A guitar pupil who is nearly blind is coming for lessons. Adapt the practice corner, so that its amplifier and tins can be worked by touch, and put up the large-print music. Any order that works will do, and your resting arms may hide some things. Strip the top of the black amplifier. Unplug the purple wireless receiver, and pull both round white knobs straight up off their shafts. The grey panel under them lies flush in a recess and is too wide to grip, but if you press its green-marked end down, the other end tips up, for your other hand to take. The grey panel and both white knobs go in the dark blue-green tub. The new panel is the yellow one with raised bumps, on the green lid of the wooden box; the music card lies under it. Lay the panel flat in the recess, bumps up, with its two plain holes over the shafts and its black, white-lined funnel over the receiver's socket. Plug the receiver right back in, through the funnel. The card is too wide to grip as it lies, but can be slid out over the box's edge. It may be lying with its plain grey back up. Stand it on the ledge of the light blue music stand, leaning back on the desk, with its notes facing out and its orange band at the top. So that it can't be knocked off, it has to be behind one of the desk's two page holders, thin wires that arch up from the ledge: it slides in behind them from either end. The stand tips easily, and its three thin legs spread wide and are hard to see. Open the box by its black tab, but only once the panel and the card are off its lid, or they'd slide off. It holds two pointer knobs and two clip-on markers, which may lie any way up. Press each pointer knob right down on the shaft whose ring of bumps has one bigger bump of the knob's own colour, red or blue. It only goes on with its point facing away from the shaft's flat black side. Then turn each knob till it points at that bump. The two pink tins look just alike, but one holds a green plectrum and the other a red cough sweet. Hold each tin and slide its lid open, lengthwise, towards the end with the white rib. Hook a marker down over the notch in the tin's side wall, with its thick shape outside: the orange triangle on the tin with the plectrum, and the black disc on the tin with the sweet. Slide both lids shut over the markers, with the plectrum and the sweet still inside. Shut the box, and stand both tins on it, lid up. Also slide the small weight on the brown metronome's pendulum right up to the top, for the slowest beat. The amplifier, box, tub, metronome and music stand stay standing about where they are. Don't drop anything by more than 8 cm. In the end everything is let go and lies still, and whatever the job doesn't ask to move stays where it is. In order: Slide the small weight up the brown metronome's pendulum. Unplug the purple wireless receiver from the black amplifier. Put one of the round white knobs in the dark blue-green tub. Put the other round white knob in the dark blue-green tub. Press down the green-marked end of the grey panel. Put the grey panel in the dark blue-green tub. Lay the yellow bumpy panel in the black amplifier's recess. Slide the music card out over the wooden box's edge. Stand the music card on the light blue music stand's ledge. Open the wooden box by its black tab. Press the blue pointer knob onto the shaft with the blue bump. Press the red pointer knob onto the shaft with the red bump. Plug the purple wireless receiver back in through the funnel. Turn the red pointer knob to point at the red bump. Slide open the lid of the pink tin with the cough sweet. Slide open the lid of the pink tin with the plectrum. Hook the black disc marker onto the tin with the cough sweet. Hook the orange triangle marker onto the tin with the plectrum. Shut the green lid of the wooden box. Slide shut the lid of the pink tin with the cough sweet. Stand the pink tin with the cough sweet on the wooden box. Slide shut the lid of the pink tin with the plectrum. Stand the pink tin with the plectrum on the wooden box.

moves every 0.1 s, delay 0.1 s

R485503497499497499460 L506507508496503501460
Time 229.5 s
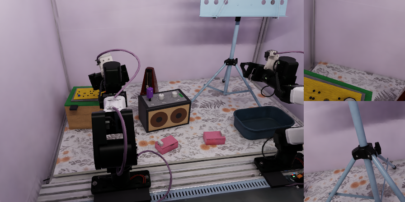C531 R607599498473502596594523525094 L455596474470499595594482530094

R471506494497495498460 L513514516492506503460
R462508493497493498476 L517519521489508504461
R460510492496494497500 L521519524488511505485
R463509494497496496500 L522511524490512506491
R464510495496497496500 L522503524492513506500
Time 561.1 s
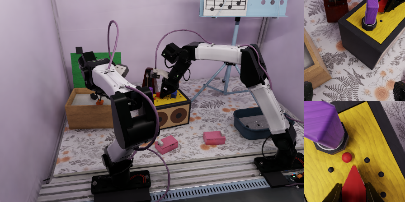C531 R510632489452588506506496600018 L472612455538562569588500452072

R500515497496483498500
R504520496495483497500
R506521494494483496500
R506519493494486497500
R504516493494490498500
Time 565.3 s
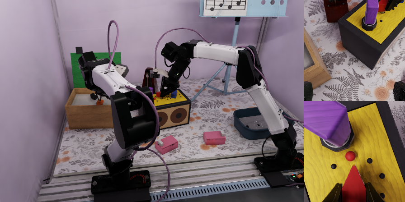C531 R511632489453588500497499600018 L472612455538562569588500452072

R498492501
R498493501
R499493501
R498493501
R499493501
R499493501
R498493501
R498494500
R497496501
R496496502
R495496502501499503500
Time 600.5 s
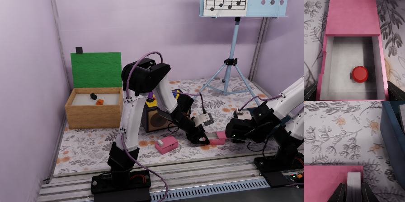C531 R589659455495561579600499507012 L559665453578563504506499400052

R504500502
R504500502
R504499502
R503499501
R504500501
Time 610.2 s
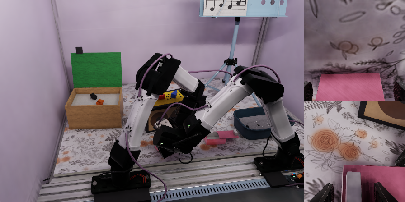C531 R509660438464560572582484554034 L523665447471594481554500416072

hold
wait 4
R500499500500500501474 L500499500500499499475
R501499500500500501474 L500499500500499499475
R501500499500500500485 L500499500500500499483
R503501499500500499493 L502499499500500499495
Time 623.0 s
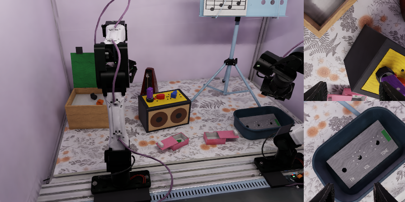C531 R617615459521577561590510457033 L472613479512598519559478577046

R493491504503497503500 L475501516500472493500
R495494503502498502500 L474502516499471493500
R497498502 L475503516499471492500
R498499501 L474504516499471492500
L474505515498472492500
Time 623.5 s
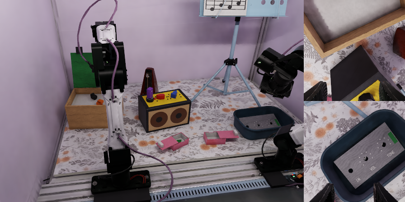C531 R615613460517576563591513460033 L461615485512597521528476593046

L474505515498472493500
L474506515498472493500
L475508514497471492500
L474509514497471492500
L474510514497471492500
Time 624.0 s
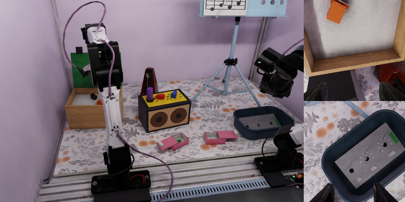C531 R615613460517576563591513460033 L450618490512597522494479598046

L474511513496471492500
L475512513495471492500
L475513513495472492500
L476516510494472491500
L479517506493473490500
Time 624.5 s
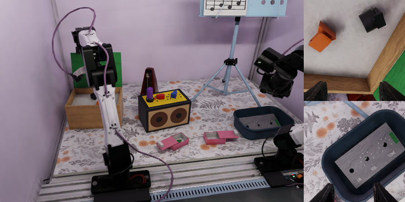C531 R615613460517576563591513460033 L439623497512597522461484591046

L482515504492476491500
L486512502493479492500
L494507499494486494500
L497506496494488494500
L498504495495489494500
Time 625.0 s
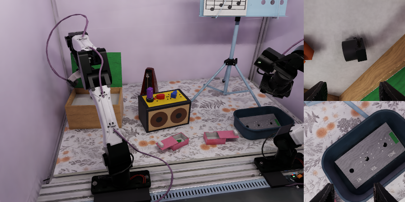C531 R615613460517576563591513460033 L431629501513597521439491579046

L496505496495489494500
L496507495495490494500
L496507496495491495500
L497507496495491495500
L498505496495492495500
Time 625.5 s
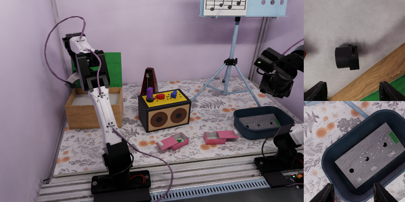C531 R615613460517576563591513460033 L428631503514597521431494573046

L500504495495493496500
L501502493496495496500
L503501492496497496500
L504501492496498497500
L503501492497498497500
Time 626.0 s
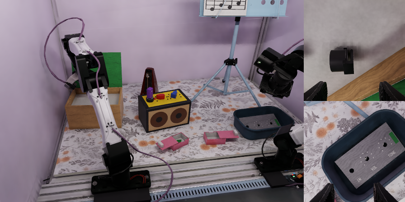C531 R615613460517576563591513460033 L427632504515597520428496569046

L504502492497498497500
L503502493497498497500
L503502493497499498500
L503501495
L502501497
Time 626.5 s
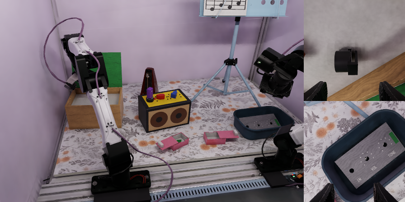C531 R615613460517576563591513460033 L427632502516597519427499568046

L501501498
hold
hold
L500498501
L500497502
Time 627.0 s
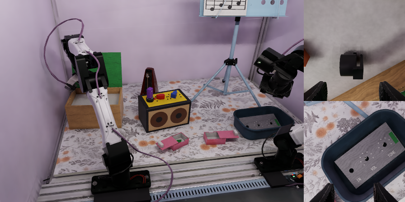C531 R615613460517576563591513460033 L428633501517597517427501568046

L500497502
L499497502
L500497502
L499497502
L499497502
L499497502
L499497502
L500497501
L500498501
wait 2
L501507501
L503513501
L504518501
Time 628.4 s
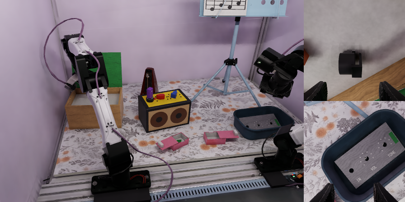C531 R615613460517576563591513460033 L428633501517597517427501568046

L502512502
L501507505
L502505505503500502500
L504506503
L504507503
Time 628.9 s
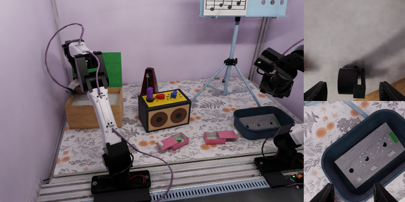C531 R615613460517576563591513460033 L428638501518597516426502568046

L504507503
L503508503
L503506502
L502502502
L502499502
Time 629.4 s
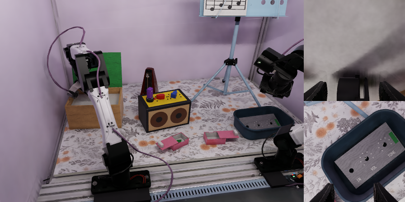C531 R615613460517576563591513460033 L429642502518597516427502568046

L502498501
L502498500
L503498500
L502499500
hold
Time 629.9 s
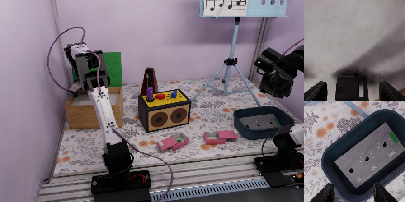C531 R615613460517576563591513460033 L429641502517597517427501568046

hold
L499502499
L499502499
hold
hold
L500501499499500500472
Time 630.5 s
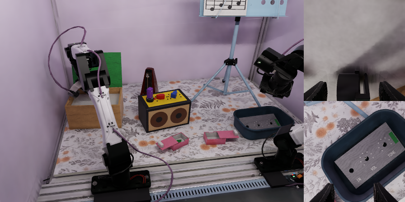C531 R615613460517576563591513460033 L429641502517597518427500568046

L500501499500500499472
L500501499500500499482
L500501499500500499494
L500501500500500499494
L500501500500500499494
L501490500500500499504
L501480500
L501469501
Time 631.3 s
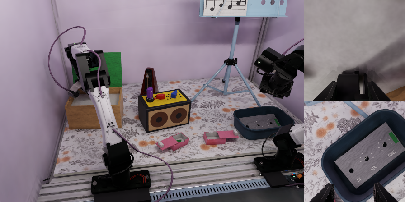C531 R615613460517576563591513460033 L429640502517597518426500568024

L501464501
L502480497497500498500
L504500493494500496500
L505513492492500496500
L504514495494500496500
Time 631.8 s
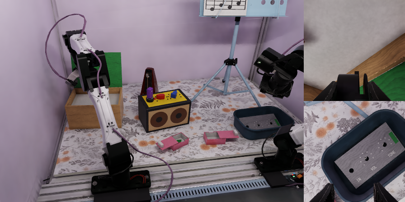C531 R615613460517576563591513460033 L429628503514596522427495568024

L502511498496500497500
L501509499497500498500
L501508500497500498500
L501504501
hold
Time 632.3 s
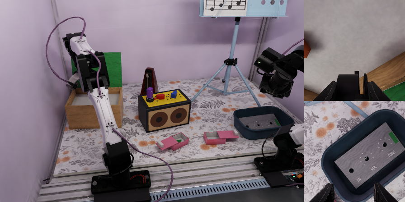C531 R615613460517576563591513460033 L429631502517597518426500568024

L501497500
L501497500
L501497500501500500490
L500497500501500500504
L500498500
